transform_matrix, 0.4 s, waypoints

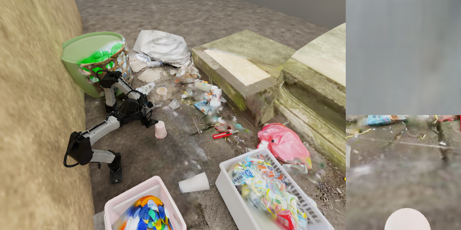R 304 -50 226, 84 17 -51, 18 -98 -3, 94. L 238 281 124, 23 93 -29, -97 22 -5, 93. Camera 251 -718 1034, 17 62 -77, 96 -27 0
right matrix: 0.509 0.181 0.841 0.304 0.067 -0.983 0.171 -0.050 0.858 -0.031 -0.513 0.226; gripper: 0.094
left matrix: -0.012 -0.974 0.226 0.238 -0.292 0.220 0.931 0.281 -0.956 -0.054 -0.287 0.124; gripper: 0.093

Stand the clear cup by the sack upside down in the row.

right matrix: 0.502 0.189 0.844 0.303 0.069 -0.981 0.179 -0.049 0.862 -0.031 -0.506 0.226
left matrix: 0.154 -0.908 0.390 0.239 -0.446 0.289 0.847 0.270 -0.881 -0.305 -0.361 0.196; gripper: 0.094
